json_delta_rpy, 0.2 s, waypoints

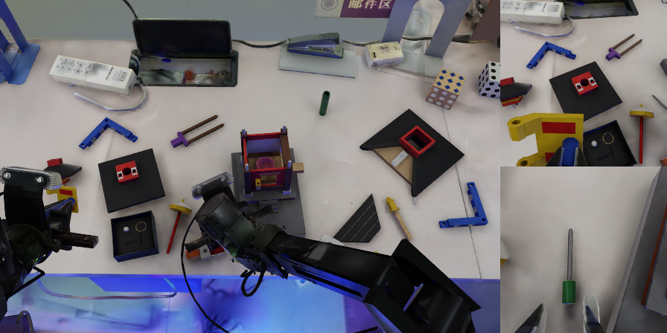R 348 65 29, 59 29 -75, 44 -90 0, 24. L 287 285 225, 81 -14 -57, -16 -99 1, 10. Camera 0 -2 862, 48 1 -88, -1 -100 -1

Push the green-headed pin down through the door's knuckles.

{"right": {"position": {"x": 2.1, "y": 0.5, "z": -2.9}, "rotation": {"roll": -0.1, "pitch": 0.0, "yaw": 0.0}}, "left": {"position": {"x": 0.0, "y": 0.0, "z": -0.1}, "grip": 0.00}}
